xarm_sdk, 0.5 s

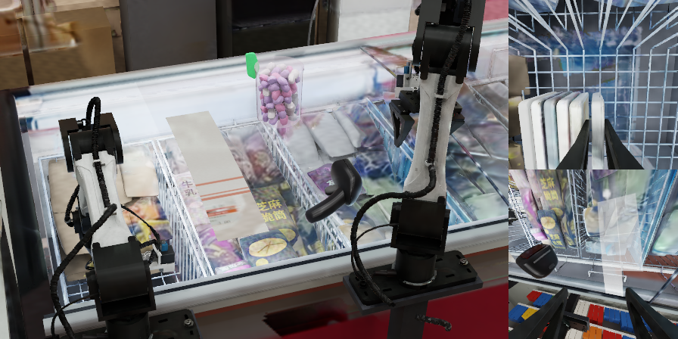R 286 -374 494, 0 20 -98, 0 -98 -20, 79. L 395 165 142, 1 -34 -94, -100 0 0, 20. Camera -874 312 1351, 78 -25 -58, -30 -95 0
right.set_servo_cartesian([285.8, -373.7, 494.0, -168.7, 0.3, -0.2])
right.set_gripper_position(711)
left.set_servo_cartesian([395.2, 165.5, 142.2, -179.8, -19.9, -89.8])
left.set_gripper_position(180)

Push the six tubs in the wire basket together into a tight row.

right.set_servo_cartesian([285.7, -373.7, 494.0, -168.8, 0.3, -0.2])
right.set_gripper_position(724)
left.set_servo_cartesian([405.1, 165.7, 162.5, -177.5, -20.0, -90.6])
left.set_gripper_position(190)
